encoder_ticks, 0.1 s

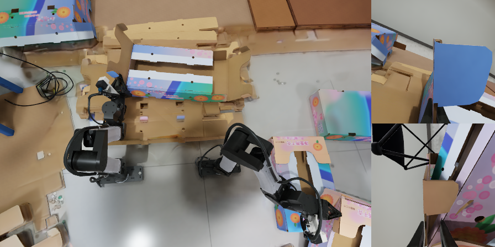R joints -132 83 33 42 -22 88, -230 -587 213, -32 -94 -12, 5 11 -99, 19. L joints -7 84 19 74 -2 -24, 388 192 232, 98 -7 16, -13 -90 41, 3. Camera -151 -29 1017, 36 -6 -93, -8 -100 3
550,2994,2422,2530,1794,3052,19,1974,3006,2260,2895,2026,1772,3

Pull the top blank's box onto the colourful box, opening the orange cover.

563,3010,2473,2527,1812,3001,19,1974,3006,2260,2895,2026,1772,0
